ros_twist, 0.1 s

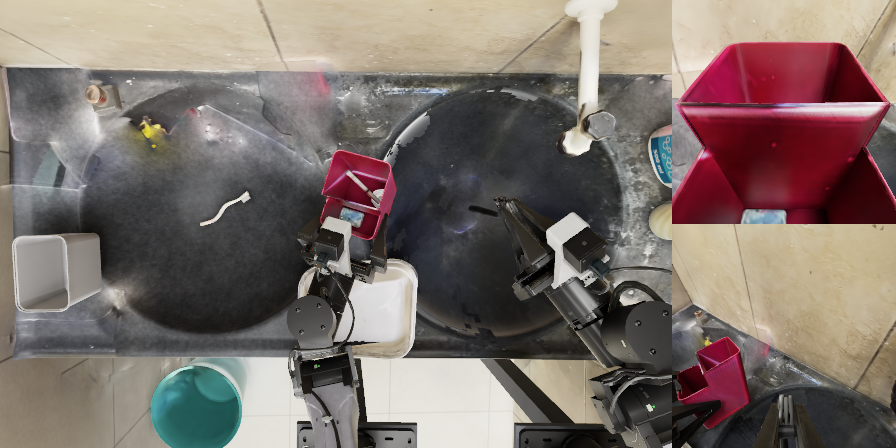R 418 15 279, 78 55 -29, 57 -82 -4, 12. L 409 194 133, 90 -33 -29, -26 -94 24, 79. Camera 436 214 873, -6 1 -100, 0 -100 -1

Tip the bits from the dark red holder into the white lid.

right_twist: {linear: {x: 0.000, y: 0.000, z: 0.000}, angular: {x: 0.00, y: 0.00, z: 0.00}}
right_gripper: {position: 0.007}
left_twist: {linear: {x: -0.196, y: -0.043, z: 0.061}, angular: {x: -0.79, y: 0.45, z: -0.16}}
left_gripper: {position: 0.072}
